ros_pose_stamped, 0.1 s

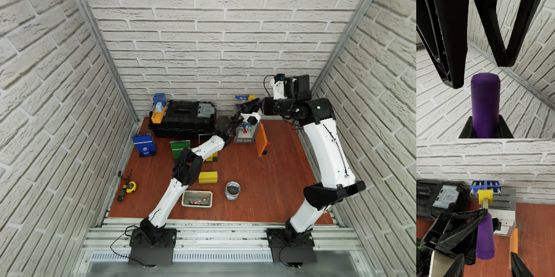R 430 -180 422, 78 20 -59, 16 -98 -12, 46. L 488 -165 388, 33 -74 58, -24 -66 -71, 20. Camera -117 68 885, 62 0 -78, 0 -100 1
right_pose: {position: {x: 0.4302, y: -0.1803, z: 0.4225}, orientation: {x: -0.890, y: -0.042, z: -0.445, w: 0.090}}
right_gripper: {position: 0.0462}
left_pose: {position: {x: 0.4877, y: -0.1649, z: 0.3883}, orientation: {x: 0.204, y: -0.409, z: 0.888, w: 0.039}}
left_gripper: {position: 0.0196}

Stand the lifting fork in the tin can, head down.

right_pose: {position: {x: 0.3964, y: -0.1883, z: 0.4386}, orientation: {x: -0.887, y: -0.042, z: -0.451, w: 0.091}}
right_gripper: {position: 0.0464}
left_pose: {position: {x: 0.4866, y: -0.1649, z: 0.3900}, orientation: {x: 0.201, y: -0.408, z: 0.890, w: 0.039}}
left_gripper: {position: 0.0000}
